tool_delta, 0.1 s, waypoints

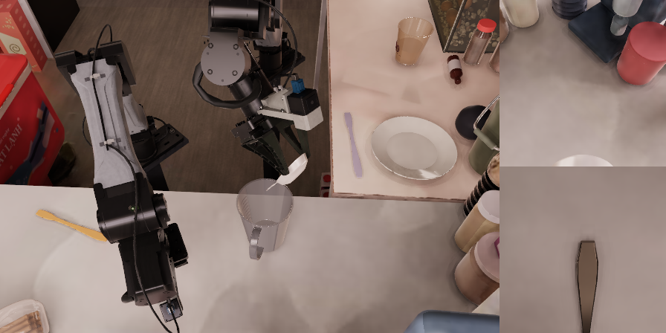R -193 704 330, -7 98 16, -92 0 -38, 46. L 44 502 403, 49 65 -59, -73 -6 -68, 46. Camera 777, -4 79 62, 100 4 0

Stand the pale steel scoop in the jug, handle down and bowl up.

R500500499500500500501 L499507492501504507455
